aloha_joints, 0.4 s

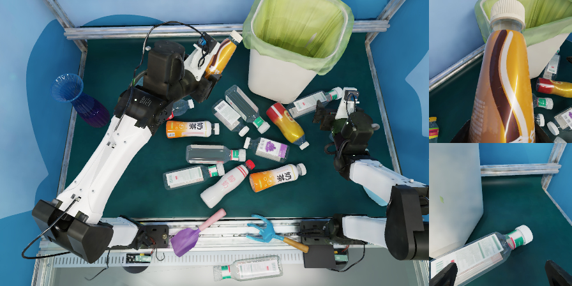R joints -1 83 24 37 4 0, 391 -333 120, 92 -11 -38, -10 -99 3, 90. L joints -27 89 86 -29 12 11, 402 64 313, 65 -55 -53, -68 -73 -7, 54. Camera 24 55 878, 31 0 -95, -2 -100 -1
[-0.473, 1.552, 1.505, -0.512, 0.203, 0.199, 0.60, -0.013, 1.449, 0.427, 0.642, 0.071, -0.001, 1.00]

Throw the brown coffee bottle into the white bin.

[-0.554, 1.751, 1.788, -0.315, 0.114, 0.135, 0.54, -0.013, 1.449, 0.427, 0.642, 0.071, -0.001, 1.00]
